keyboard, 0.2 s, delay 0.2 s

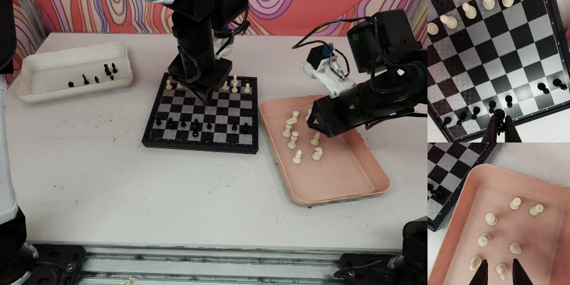R 200 392 397, -25 82 51, 89 -1 45, 23. L -17 385 461, 8 98 20, 88 2 -47, 7. Camera 483, 0 75 66, 100 0 0

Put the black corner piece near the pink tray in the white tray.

R> a12 f4 w12 k1 e3 L> a48 w31 q4 x4
